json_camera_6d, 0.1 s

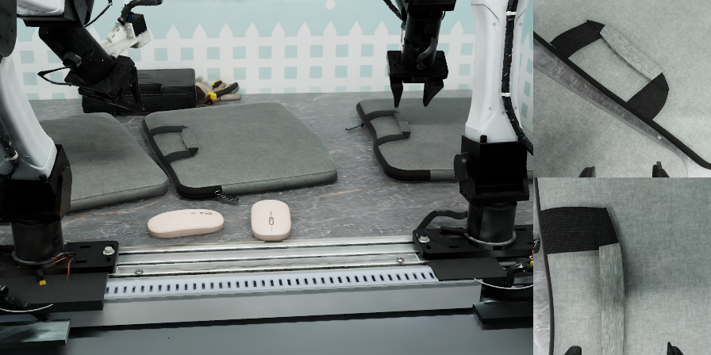R 268 -146 1352, 2 68 73, 100 0 -3, 46. L -224 -121 1168, 37 48 79, 82 23 -52, 33. Camera 502, 0 -91 -40
{"right": {"position": [0.268, -0.146, 1.352], "rotation": [0.020, -0.734, 0.679, 1.000, 0.004, -0.025], "gripper": 0.046}, "left": {"position": [-0.224, -0.121, 1.168], "rotation": [0.438, -0.845, 0.306, 0.819, 0.234, -0.524], "gripper": 0.033}}

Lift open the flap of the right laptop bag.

{"right": {"position": [0.261, -0.126, 1.373], "rotation": [0.021, -0.736, 0.677, 1.000, 0.006, -0.025], "gripper": 0.045}, "left": {"position": [-0.224, -0.121, 1.168], "rotation": [0.439, -0.845, 0.305, 0.818, 0.235, -0.525], "gripper": 0.034}}
